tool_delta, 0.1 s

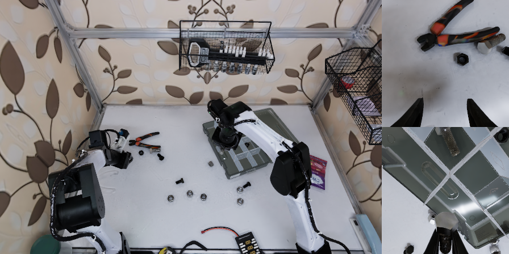R 126 781 524, -2 99 12, 90 7 -43, 15. L -292 826 508, 20 83 51, 93 0 -36, 54. Camera 881, -1 78 63, 100 1 0

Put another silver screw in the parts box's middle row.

R528522482509499481485 L500500500500500500499
